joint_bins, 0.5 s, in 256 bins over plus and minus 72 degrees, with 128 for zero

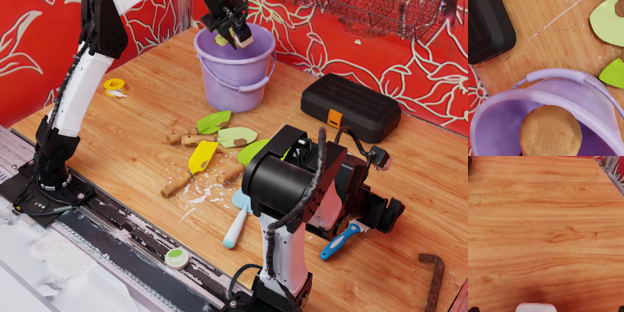R joints 5 83 17 39 16 -1, 351 -318 69, 88 -19 -44, -15 -98 13, 92. L joints -17 126 140 -82 9 100, 457 142 225, 32 -25 -91, -82 41 -40, 22. Camera -440 -563 856, 59 47 -66, 63 -78 1

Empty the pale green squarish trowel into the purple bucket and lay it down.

128 128 128 128 128 128 255 141 125 113 146 159 113 31
